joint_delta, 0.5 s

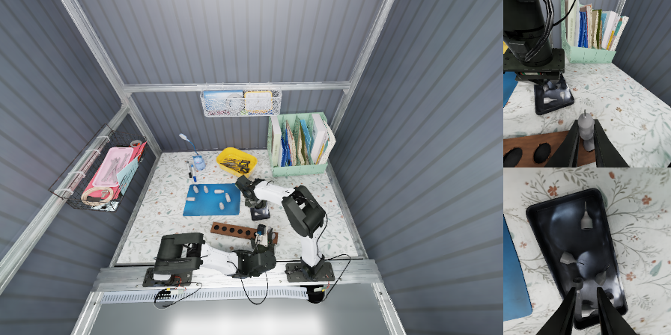R joints 41 110 74 -46 16 47, 319 -92 38, 27 -12 -96, -16 -98 8, 27. L joints -89 116 55 30 -60 -39, 154 -137 94, 88 -41 -26, -36 -91 21, 20. Camera -130 -60 892, 63 -1 -77, -3 -100 -1

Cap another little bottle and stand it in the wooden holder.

R502470506497478491501 L500521491418489496495
